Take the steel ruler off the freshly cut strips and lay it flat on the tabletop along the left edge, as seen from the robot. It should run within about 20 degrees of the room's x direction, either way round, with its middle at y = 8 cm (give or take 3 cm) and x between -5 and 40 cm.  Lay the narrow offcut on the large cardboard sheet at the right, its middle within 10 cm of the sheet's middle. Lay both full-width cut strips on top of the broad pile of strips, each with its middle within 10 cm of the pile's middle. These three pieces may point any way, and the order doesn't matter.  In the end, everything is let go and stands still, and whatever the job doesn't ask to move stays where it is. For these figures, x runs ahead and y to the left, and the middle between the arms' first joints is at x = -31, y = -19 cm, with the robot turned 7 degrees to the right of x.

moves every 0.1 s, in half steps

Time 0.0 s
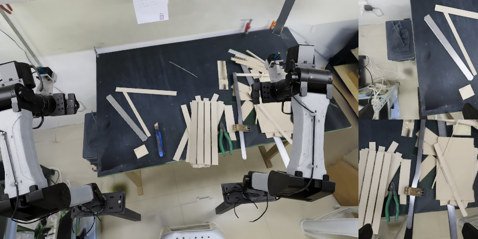C561 R569653359496588548600499510095 L396653346497588547599498510095

L505510505498498498460
L509520511496494497460
L521546524491488495460
L528568535487482491477
L538596552481472490486
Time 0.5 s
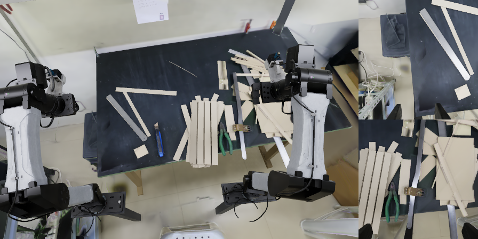C561 R569653359496588548600499510095 L400659348499590543599496511037

L542610564478464488500
L547620571478458486500
L547622573478454486500
L545620575480452488500
L547618575480452488500
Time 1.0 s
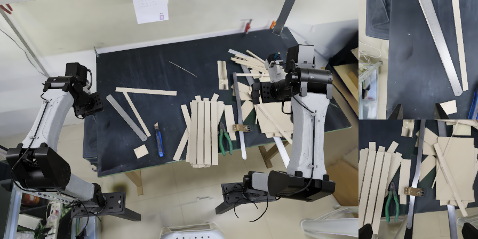C561 R569653359496588548600499510095 L412686362501597523594491533035

L549620573478454488500
L550622569478454486500
L550608565480456488500
L550590565486460488500
L541562554491468489500
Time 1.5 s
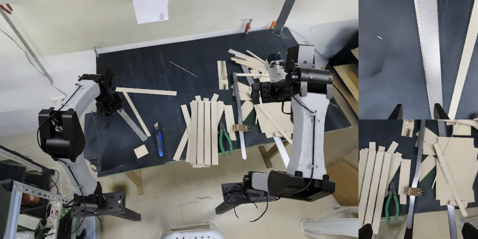C561 R569653359496588548600499510095 L422711375504600507583492555035

L533546540493474491500
L521530524493480493500
L518522516493486495500
L511514507494490497500
L508506501494494499500
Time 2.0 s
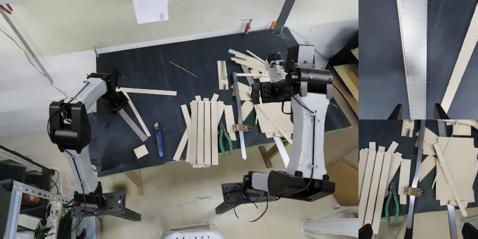C561 R569653359496588548600499510095 L425717380507600506577491563035

L506502497496496498500
L504502498
L503502496
L503502494
L503502494
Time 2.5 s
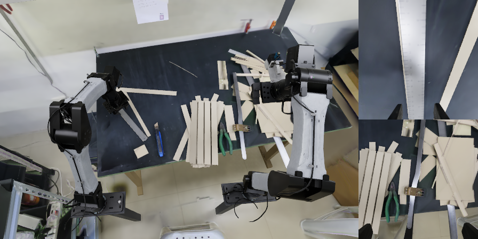C561 R569653359496588548600499510095 L426717380508600506576490564035

L501502494
L501502494
L499502494
L500502496
hold
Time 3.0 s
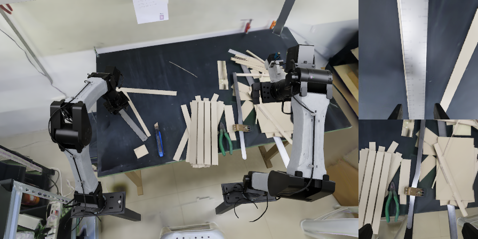C561 R569653359496588548600499510095 L426717379508600504576491564035

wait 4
L500516500
L500532500498498500500
L500544500
L500552498
L500544498
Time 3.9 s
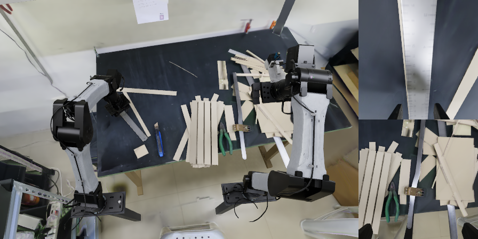C561 R569653359496588548600499510095 L426723379507600502576493565035

L500534502
L500524504
L500520504
L500516502
L500512500
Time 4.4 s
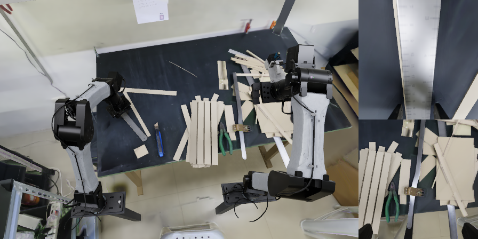C561 R569653359496588548600499510095 L426726379508600503576492565035

L500510498
L500510496
L500510496
L500508496
L500508496
L500508496
L499508494
L499508494
L499508494
L499508494
L499508494
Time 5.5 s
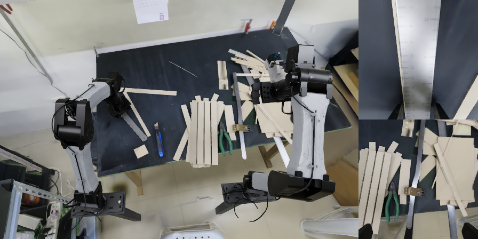C561 R569653359496588548600499510095 L426726380508600504575492565035

L499508494500500500487
L499508494500500500487
L502506496500500500492
L502506498500500498495
L502506498498500498495
L502506498498500498495
L502494498498500498505
L502480500
L486472498
L467462494
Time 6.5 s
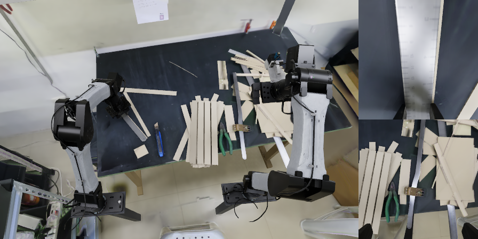C561 R569653359496588548600499510095 L425727379507600503576493565026

L459462493
L453462492
L465462494
L481462496
L494462499506504499500
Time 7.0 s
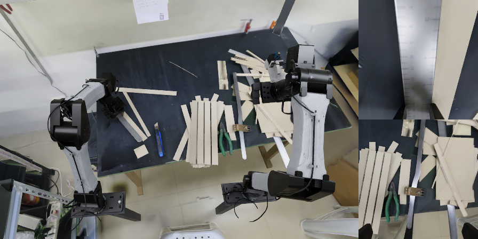C561 R569653359496588548600499510095 L420726377507600501575494566026

L496462498506504499500
L494462501506504499500
L494462503506504499500
L494466503506502499500
L495478505
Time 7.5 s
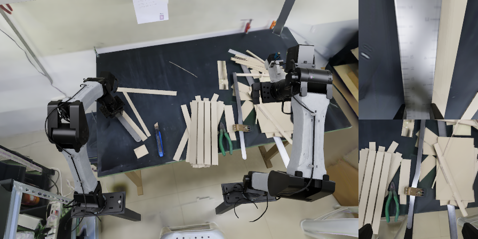C561 R569653359496588548600499510095 L420723377508600503576492565026

L497490504
L498498504
L501498506
L501498506
L501498506
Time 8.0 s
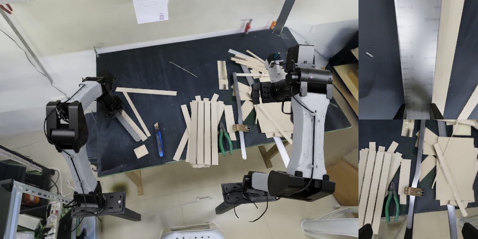C561 R569653359496588548600499510095 L420721377508600503576492565026

L500500504
hold
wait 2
L486504498500510500500
L471504495500520500500
L448504490500534500500
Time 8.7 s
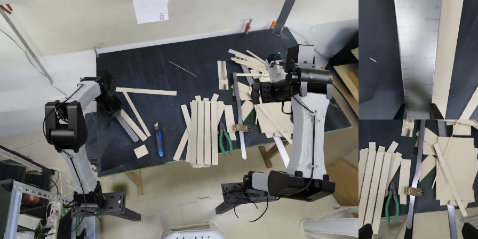C561 R569653359496588548600499510095 L417721377508600504578491562026

L434506484500544502500
L431506478498552500500
L434506474498558500500
L448512472496554500500
L461518474498552500500
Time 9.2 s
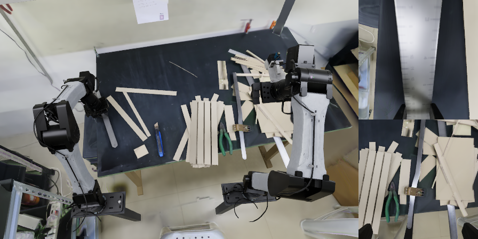C561 R569653359496588548600499510095 L403721376508600503592491539026

L480524480496538498500
L492530483496524498500
L500534486496514498500
L504536485496508498500
L505532487496506498500
